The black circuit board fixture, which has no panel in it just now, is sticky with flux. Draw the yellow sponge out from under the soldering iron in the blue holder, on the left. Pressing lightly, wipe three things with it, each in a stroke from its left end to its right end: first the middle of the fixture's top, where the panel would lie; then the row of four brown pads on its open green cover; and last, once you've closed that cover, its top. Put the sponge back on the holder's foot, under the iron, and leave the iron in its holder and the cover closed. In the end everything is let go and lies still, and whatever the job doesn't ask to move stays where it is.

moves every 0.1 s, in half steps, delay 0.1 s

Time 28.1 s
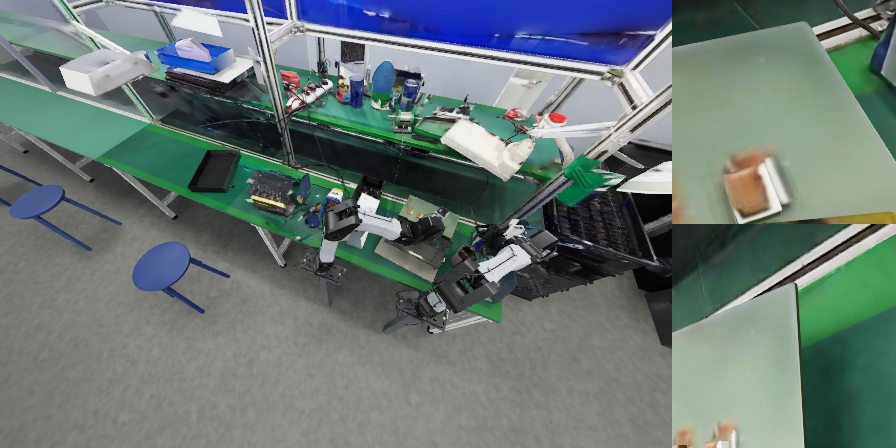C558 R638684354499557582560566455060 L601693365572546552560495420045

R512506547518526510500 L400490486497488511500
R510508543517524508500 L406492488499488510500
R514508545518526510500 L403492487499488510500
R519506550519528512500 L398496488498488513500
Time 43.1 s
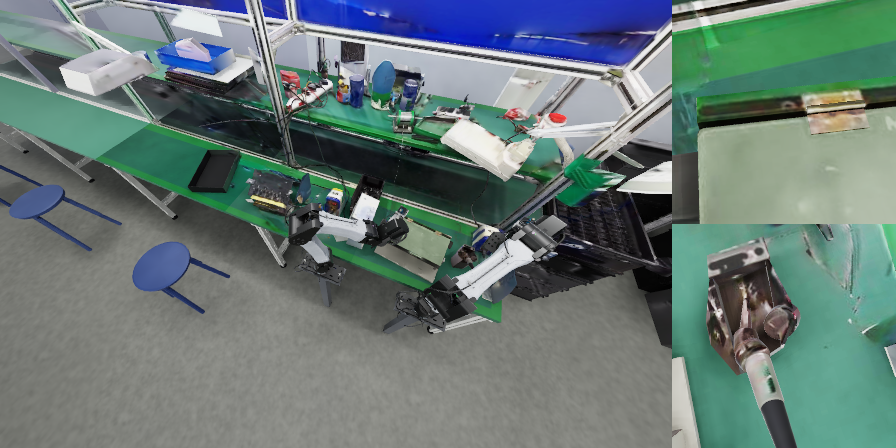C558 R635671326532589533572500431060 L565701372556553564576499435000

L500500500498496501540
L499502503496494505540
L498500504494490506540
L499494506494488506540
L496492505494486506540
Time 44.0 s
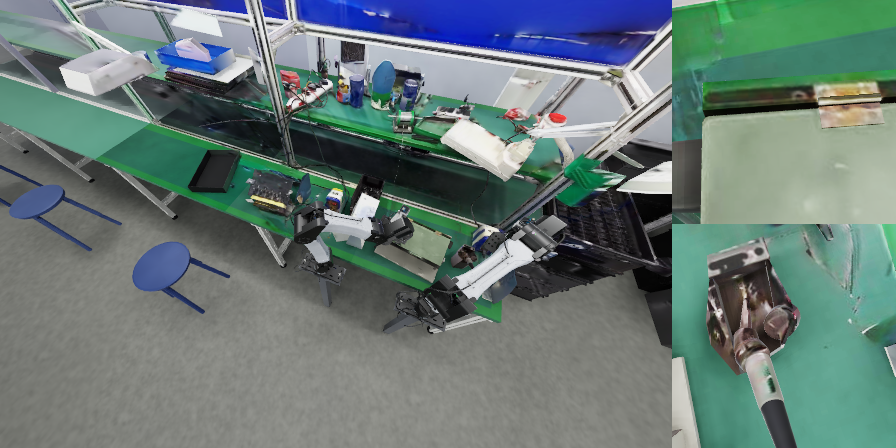C558 R635671326532589533572500431060 L566702372549559564580500439089

L491510505499490503500
L491512505501492502500
L491514505501494502500
L491518505501494502500
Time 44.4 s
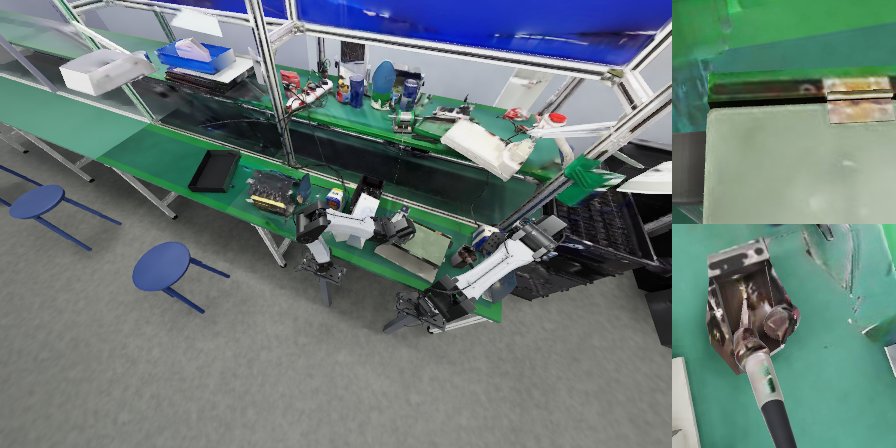C558 R635671326532589533572500431060 L565703372547560565581500441089

L493518504503494501500
L496516505503494501500
L496512505502494499500
L496506505503494498500
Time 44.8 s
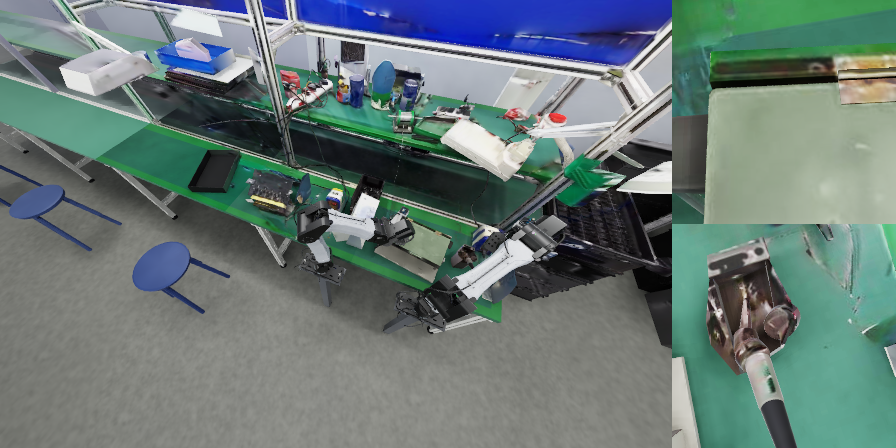C558 R635671326532589533572500431060 L565705372545561565581501442089

L496504505503496498500
L496502505
L496500505
L496500505
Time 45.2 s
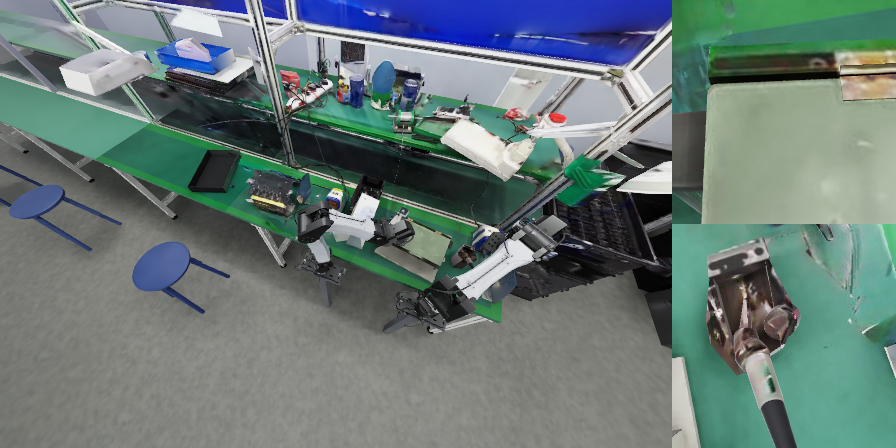C558 R635671326532589533572500431060 L565706372546561565581501442089

L496500505
L496500505
L497500502
hold
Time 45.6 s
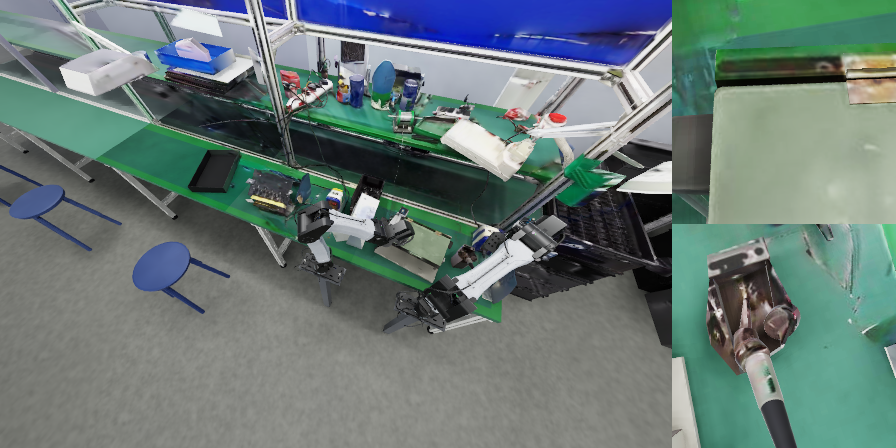C558 R635671326532589533572500431060 L565706373545560566582501443089

hold
hold
hold
L502500499499500498495
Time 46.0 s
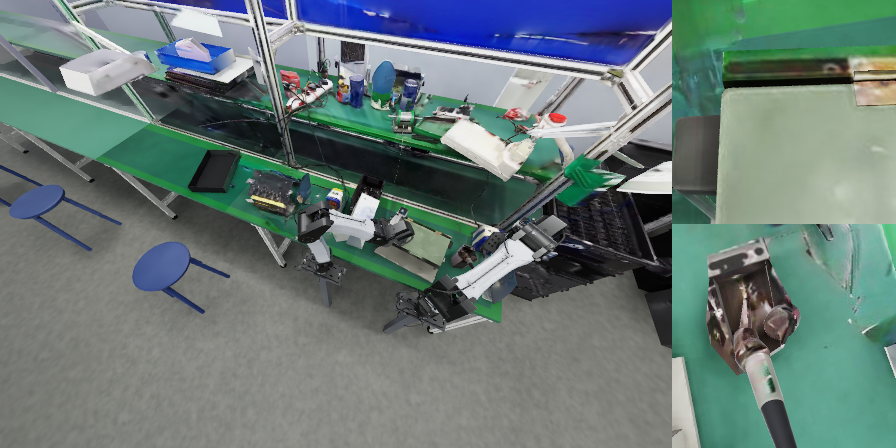C558 R635671326532589533572500431060 L564706373545560566582502443089

L500500500500500500495
L500500500500500500491
L500500500498500501491
L500500500498500501491
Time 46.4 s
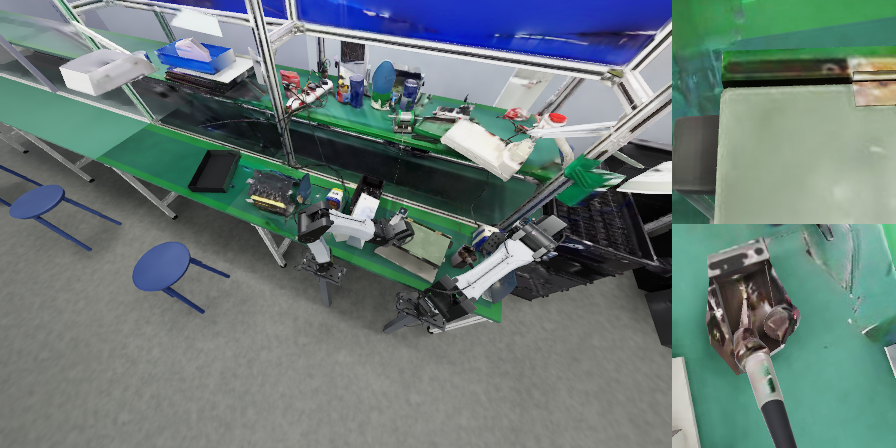C558 R635671326532589533572500431060 L564706373545560566582501443080

L500500500500500500491
L500500500500500500491
L500500500500500500491
L500500500500500500491
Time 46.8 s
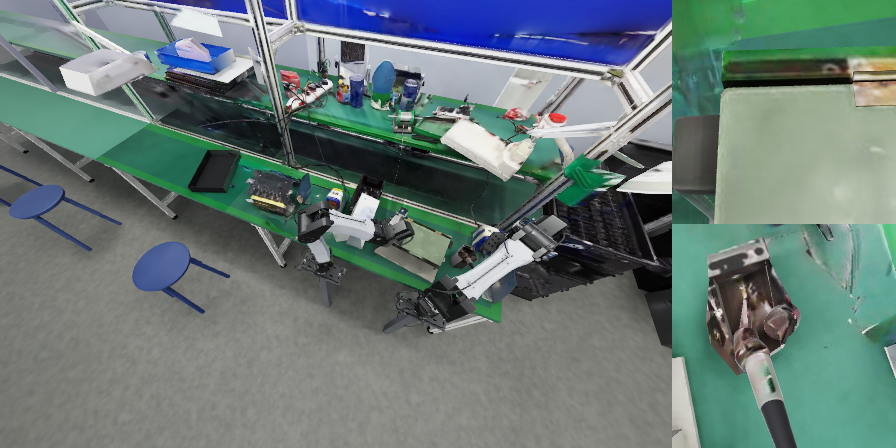C558 R635671326532589533572500431060 L564706373545560566582501443067

L500500500500500500491
L500500500500500500491
L500500500500500500491
L500500500500500500491
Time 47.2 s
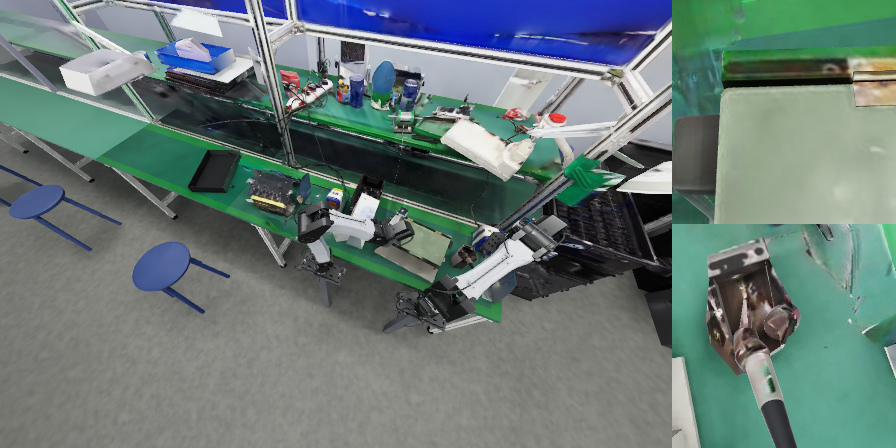C558 R635671326532589533572500431060 L564706373545560566582501443054

L500500500500500500491
L500500500500500500491
L500500500500500500491
L500500500498500501491
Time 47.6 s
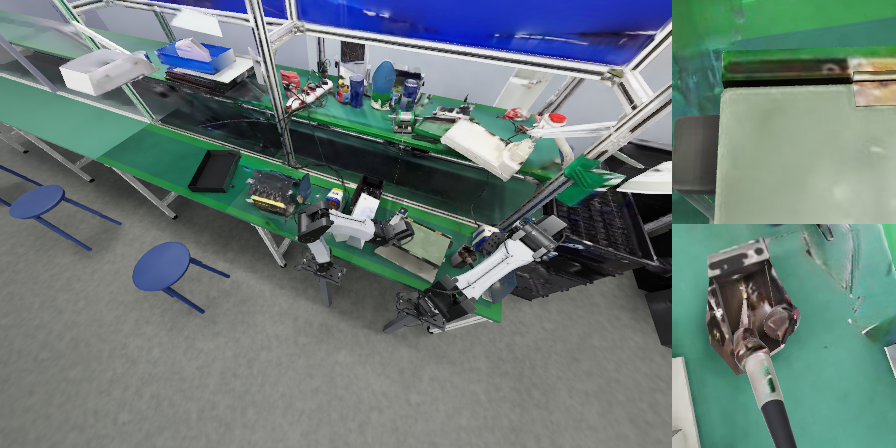C558 R635671326532589533572500431060 L564706373545560566582501443046

L500500500500500500495
L500500500500500500495
L500500500500500500495
L500500500500500500506
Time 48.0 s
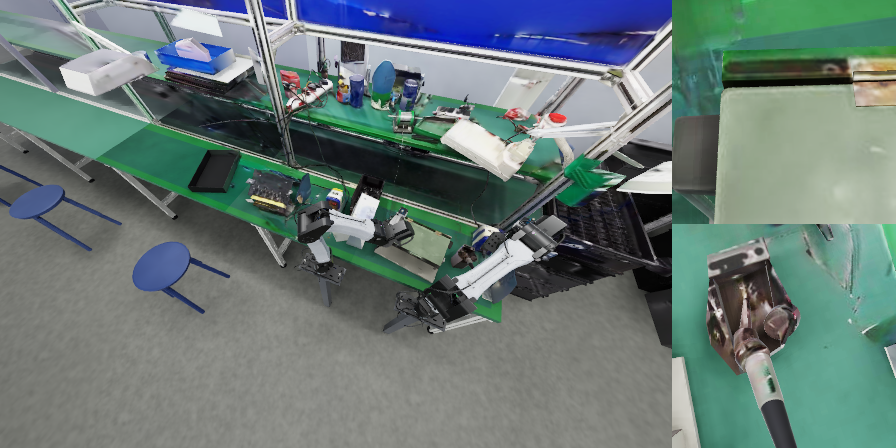C558 R635671326532589533572500431060 L564706373545560566582501443046

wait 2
L502502499501500497500
L502504499504502495500
L501506497506502491500
L501506497508502490500
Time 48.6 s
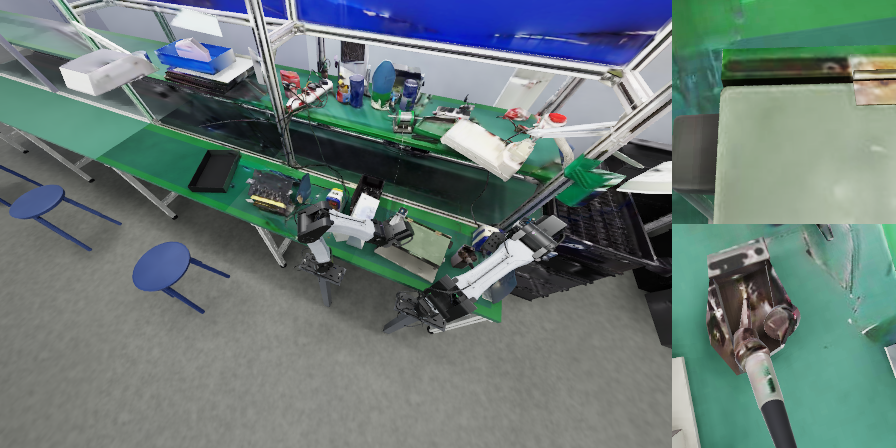C558 R635671326532589533572500431060 L564706373546558567583500444046

L502508496508504490500
L502510496506506491500
L523510484504510495500
L544510468501514497500
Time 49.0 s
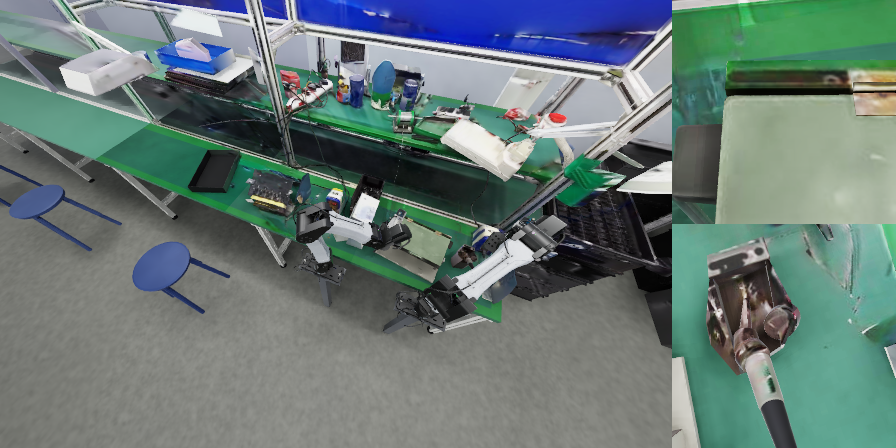C558 R635671326532589533572500431060 L565706373548552570583499444046

L563512454497520499500
L580510443494526499500
L588512434490530499500
L593514426489534497500
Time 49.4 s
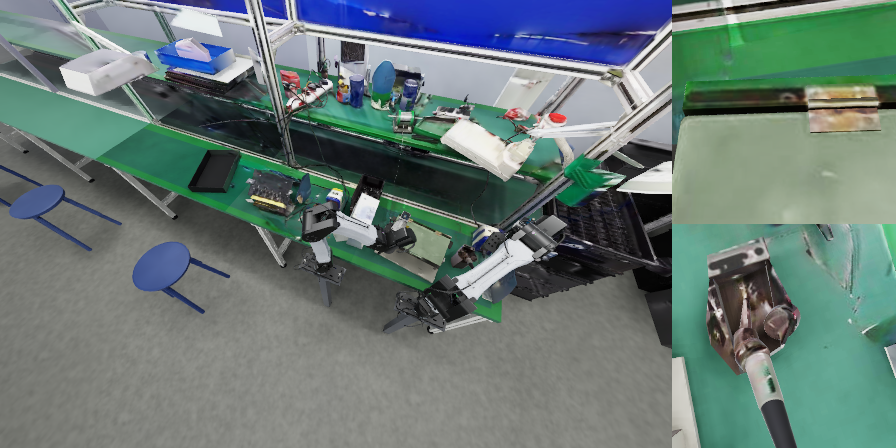C558 R635671326532589533572500431060 L569706371548549573583503444046

L596514420486536497500
L597516417486538497500
L600516415486538497500
L601516412485540498500
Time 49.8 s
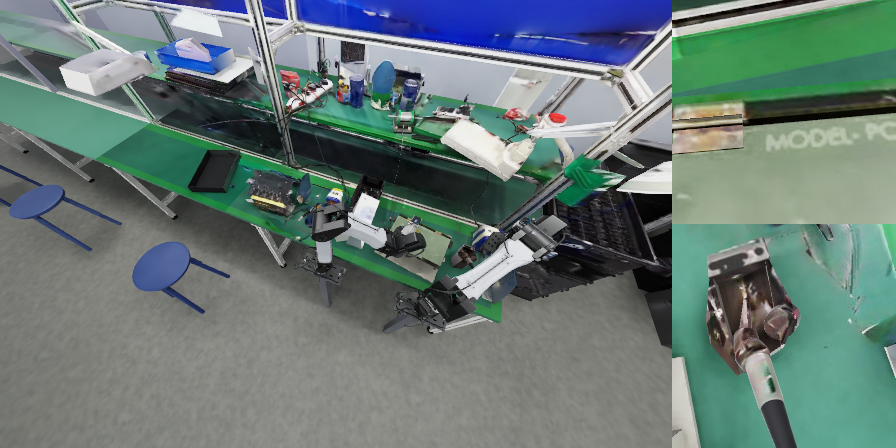C558 R635671326532589533572500431060 L581706366553548570578505438045

L600518408485540498500
L599518406483542499500
L600520403483542499500
L600520403483544499500
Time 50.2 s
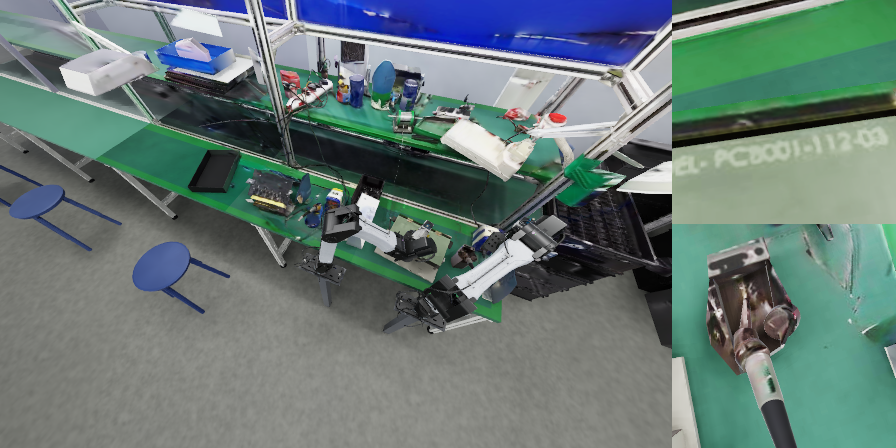C558 R635671326532589533572500431060 L590706360557547567575505433045

L599520401483544499500
L598522400483544499500
L597522398484544501500
L595522399484544501500
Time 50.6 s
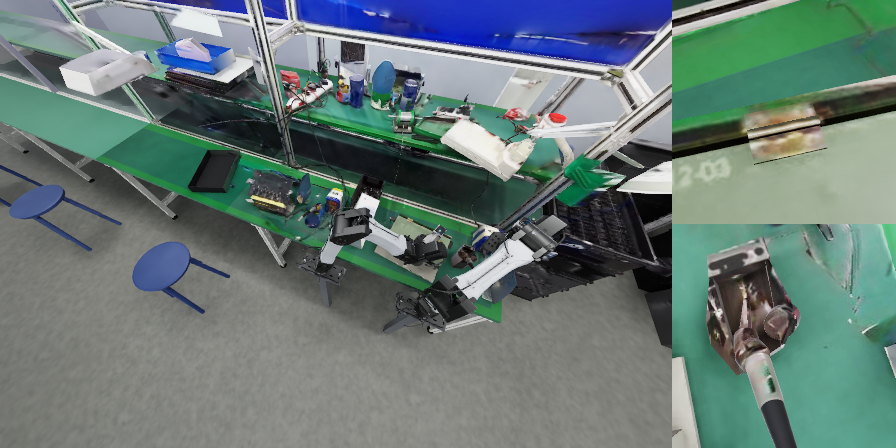C558 R635671326532589533572500431060 L601706354562547562569504428045

L572524411484540501500
L550500425484536501500
L531478436485530502500
L526454444488526503500
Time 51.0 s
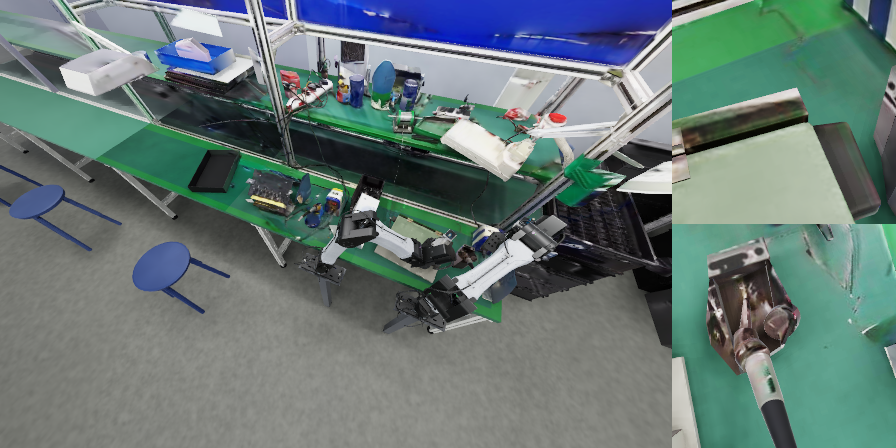C558 R635671326532589533572500431060 L609705348568549554562502421045

L519436455489520502500
L509448473494514501500
L500464488497508502500
L498472492497506499500
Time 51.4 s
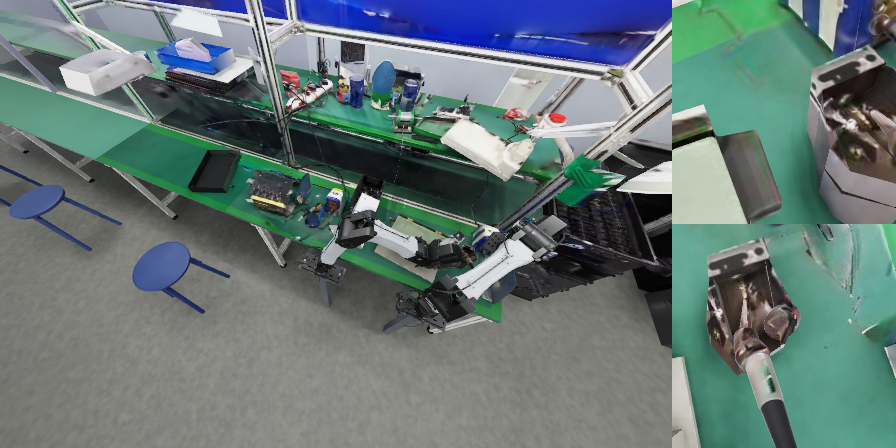C558 R635671326532589533572500431060 L612701342571552548556500417045

L500468496498506497500
L503464493499506494500
L504462495498506492500
L504464495499504494500
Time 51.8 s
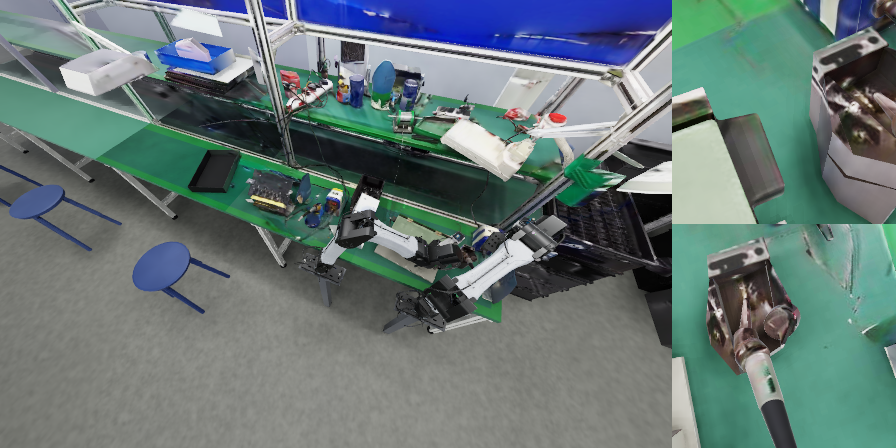C558 R635671326532589533572500431060 L611701342570554546555500416045

L505470497499502494500
L503482498
hold
L498506501
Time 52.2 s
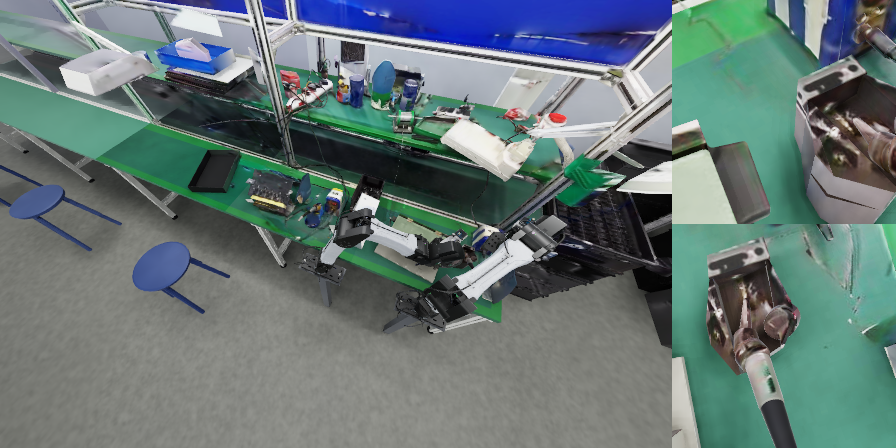C558 R635671326532589533572500431060 L612697341573552545554498416045

L500506500
L500506500
L498506501
L498506501
L498506501
L498506501
L498506501
L498506501
L500504500
L500506500
L498506501
L498504501
L500504500
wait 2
L474494511501494502500
L448482523499488503500
L450480522501488502500
L442460528501484497500
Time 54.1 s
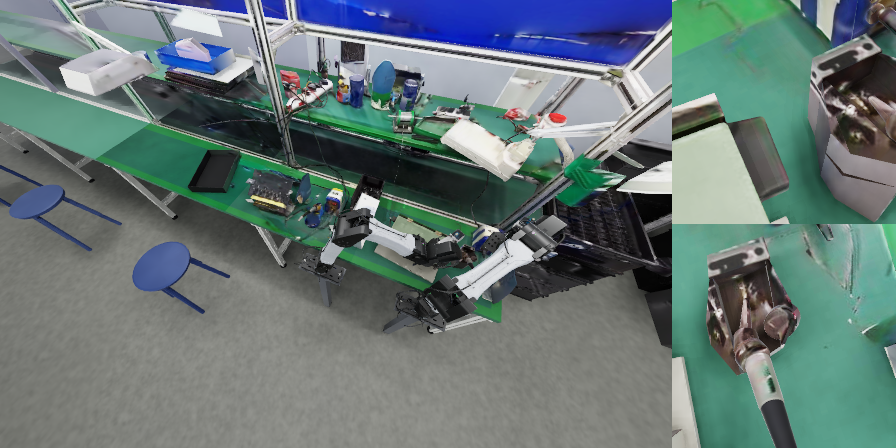C558 R635671326532589533572500431060 L608698342570554546555500416045

L436454533500482496500
L419460540500478500500
L434468534500480500500
L432468538500478500500
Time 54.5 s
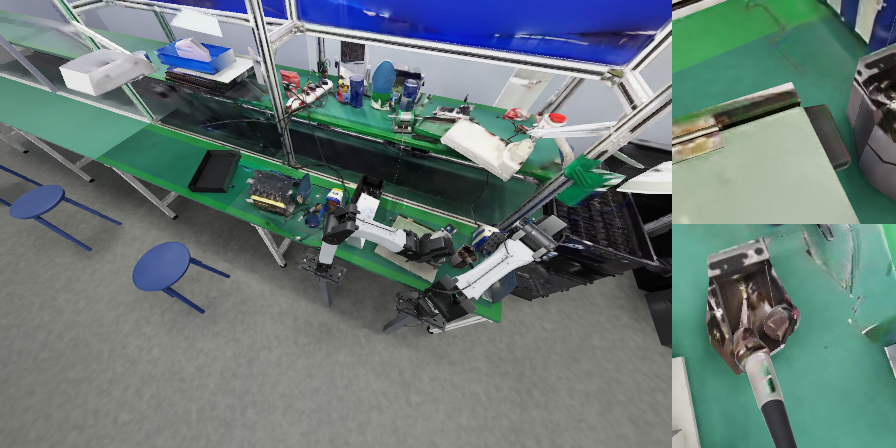C558 R635671326532589533572500431060 L598691346568553550560499420045

L426474541499478503500
L413474546500476504500
L427474542500478504500
L425472542502476503500
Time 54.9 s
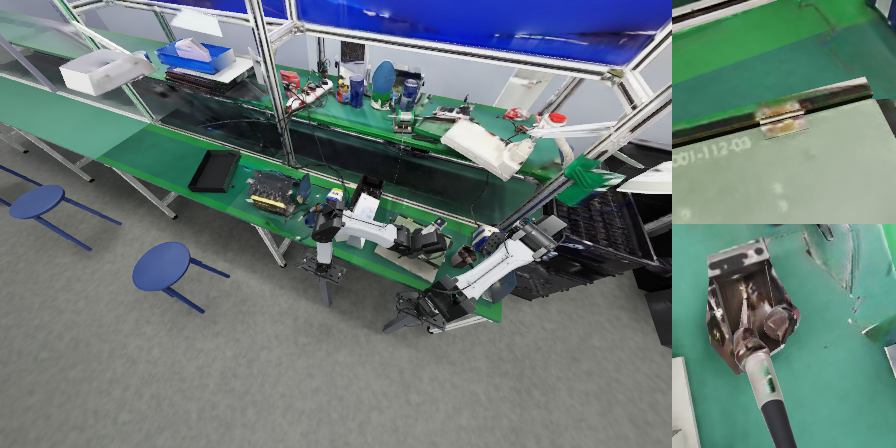C558 R635671326532589533572500431060 L588686350564554555566498425045

L420476542500476504500
L411474546501474506500
L425476542500478504500
L422476541502478503500
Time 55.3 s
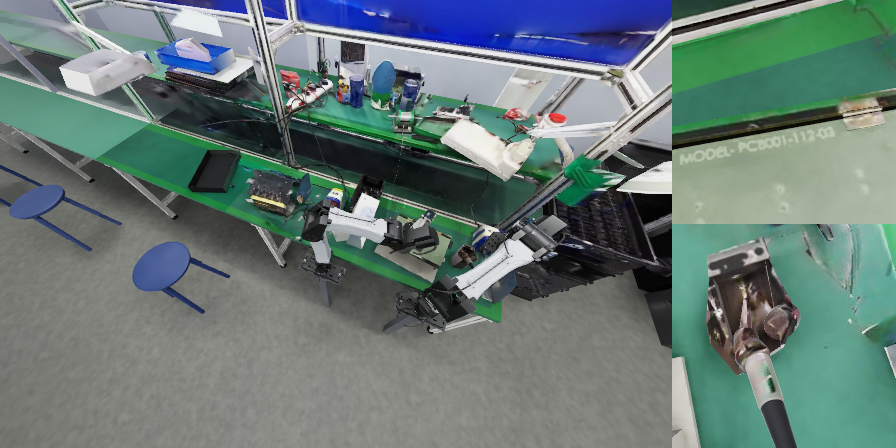C558 R635671326532589533572500431060 L579682354559554559572498430045

L417480541501478506500
L408478545501476506500
L424480540501478506500
L421482539501478506500
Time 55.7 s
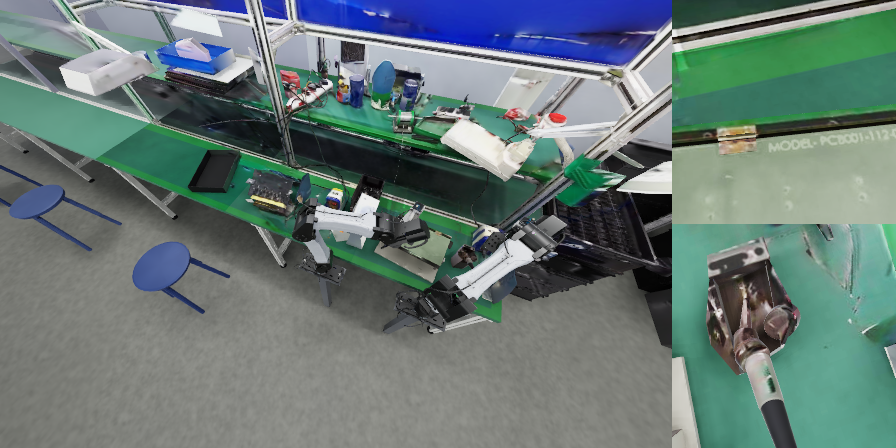C558 R635671326532589533572500431060 L568677359554555563577498436045

L416484540502480508500
L407478543501478506500
L420480538503482505500
L419484536501482506500
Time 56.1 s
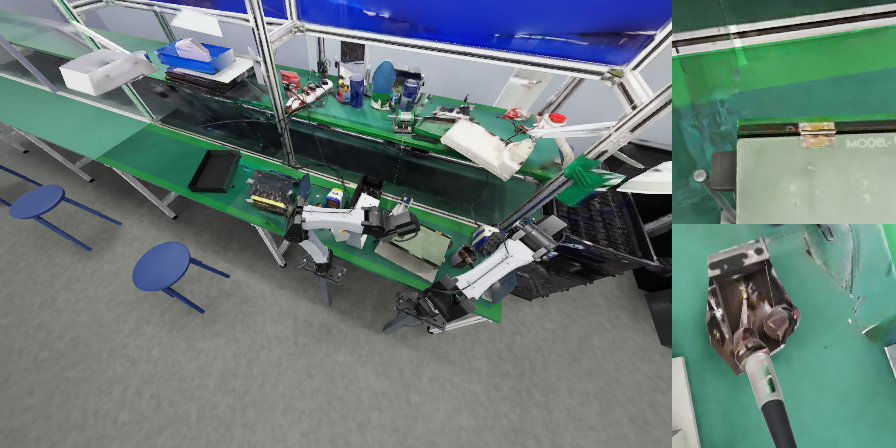C558 R635671326532589533572500431060 L556672364549556567582497443045

L419488536501482509500
L408488541501482509500
L423488531501486509500
L422488529500486507500
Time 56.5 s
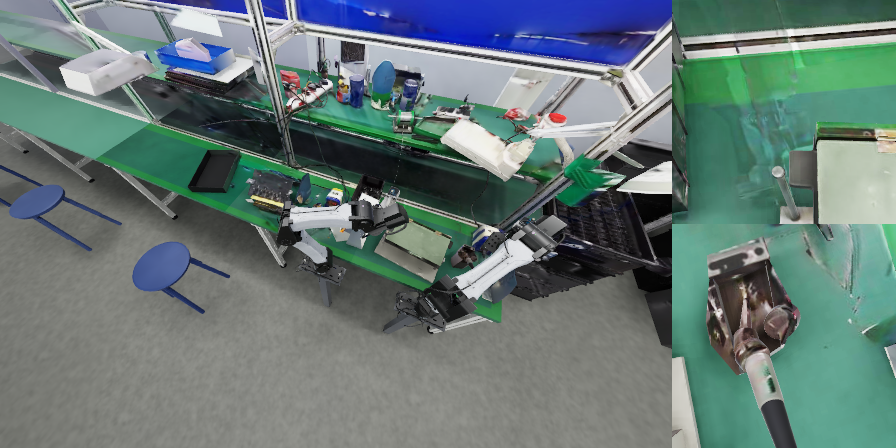C558 R635671326532589533572500431060 L546669369544556570586498449045

L422492529499488510500
L413488535497488511500
L429490525498492508500
L430492520496494509500
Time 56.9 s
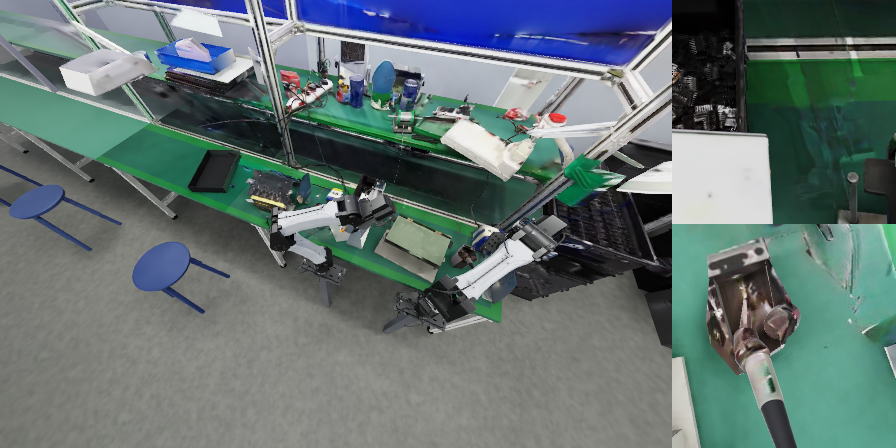C558 R635671326532589533572500431060 L532666375537556574590498457045

L430492520496494509500
L417490525496492509500
L433488518497494507500
L436500514497494507500
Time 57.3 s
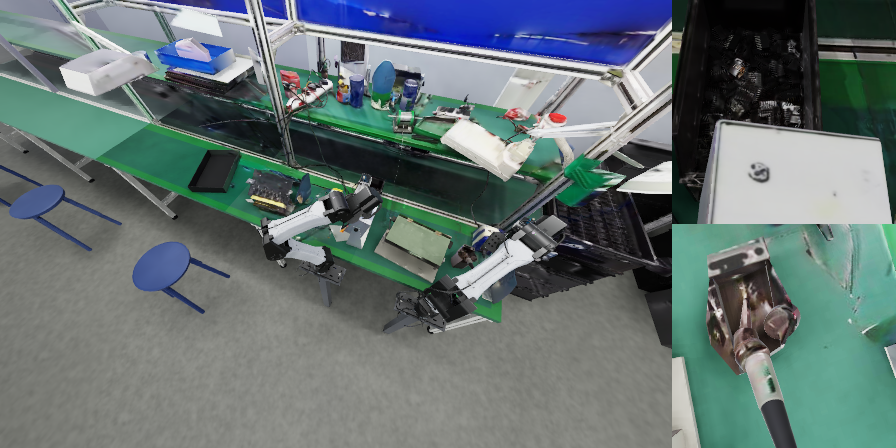C558 R635671326532589533572500431060 L520664380530557576593498464045

L435510512497492507500
L421518516497486507500
L441524511495492508500
L447534505495490508500
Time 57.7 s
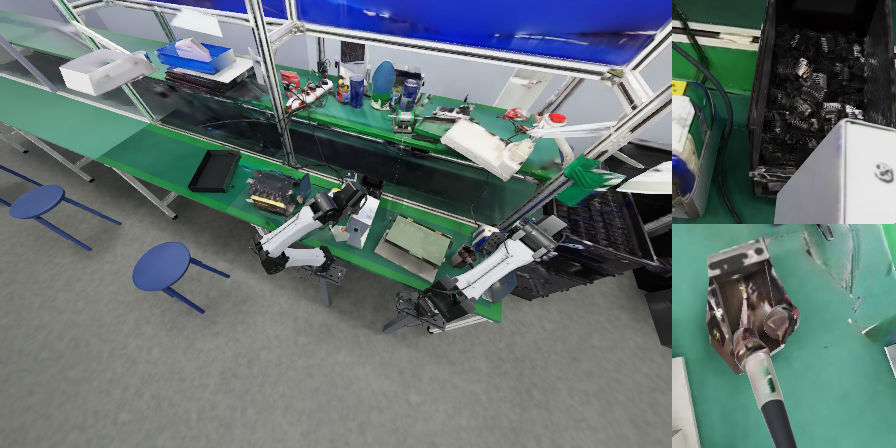C558 R635671326532589533572500431060 L509665382524557578596498472045

L448542504496488505500
L441556508496484505500
L455540507499486503500
L464536506502488499500
